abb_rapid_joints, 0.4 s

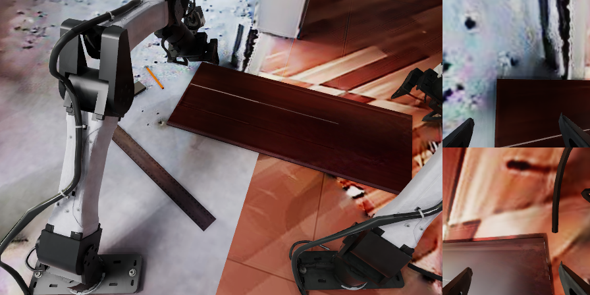R joints -40 124 98 -58 -17 -4, 373 -490 55, 28 16 -95, -52 -80 -29, 92. L joints -16 143 127 -50 17 -5, 545 42 51, 30 -38 -87, -30 -91 29, 92. Camera -106 2 617, 54 -2 -84, -2 -100 1
T_ROB_R: MoveAbsJ [-39.6,123.7,98.0,-58.0,-17.1,-4.3], vmax, fine, tool0;
T_ROB_R: g_MoveTo 91.8;
T_ROB_L: MoveAbsJ [-16.2,143.3,127.4,-50.0,16.9,-5.2], vmax, fine, tool0;
T_ROB_L: g_MoveTo 91.8;

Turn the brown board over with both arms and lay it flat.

T_ROB_R: MoveAbsJ [-39.8,125.2,95.3,-55.0,-18.3,-3.7], vmax, fine, tool0;
T_ROB_L: MoveAbsJ [-17.2,145.4,126.9,-46.0,17.8,-6.3], vmax, fine, tool0;
